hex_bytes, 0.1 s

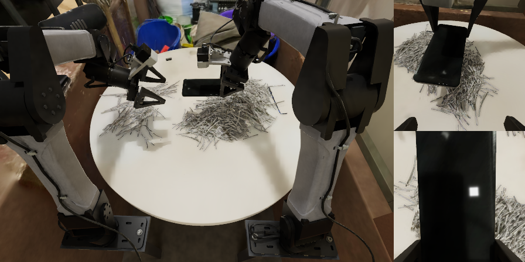R 74 419 475, -36 93 8, 9 -6 99, 71. L -112 405 443, 89 45 6, 7 -1 -100, 90. Camera 578, -1 81 58, 100 2 0

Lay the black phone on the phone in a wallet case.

8167F680E8127FF7D2582800800800800800800045
